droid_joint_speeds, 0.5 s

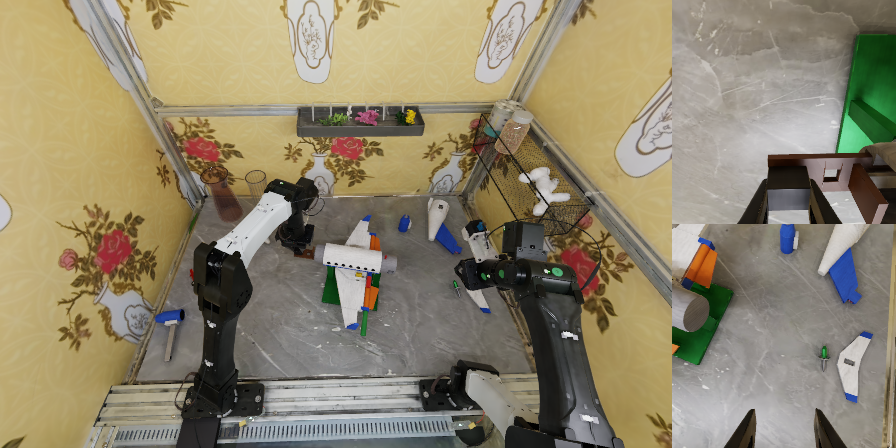R joints -11 56 66 -67 -12 -18, 234 -315 250, 56 10 -82, 18 -98 0, 39. L joints -26 122 118 -84 -1 -16, 374 123 159, 4 0 -100, -18 -98 -1, 26. Camera -109 17 849, 64 -1 -77, -2 -100 0

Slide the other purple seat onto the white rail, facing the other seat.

[0.00, 0.00, 0.00, 0.00, 0.00, 0.00, 0.58, -0.01, 0.01, 0.02, -0.01, 0.00, -0.02, 0.79]
